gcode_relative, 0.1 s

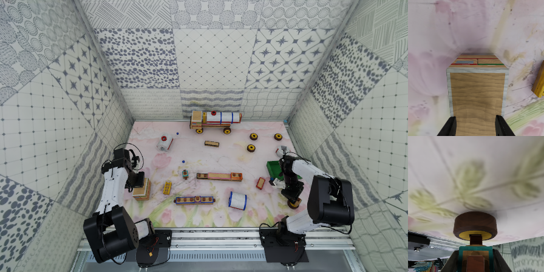R 159 -398 52, -34 -35 -87, 71 -70 0, 31. L 218 380 109, 15 2 -99, 7 -100 -1, 40. Camera -112 59 894, 63 -1 -78, -1 -100 0

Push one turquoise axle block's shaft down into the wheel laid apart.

T1 G91 G1 X-0.4 Y-0.1 Z0.1 A0.0 B0.0 C0.0 S0.0
T2 G91 G1 X0.0 Y0.0 Z0.0 A0.0 B0.0 C0.0 S40.3
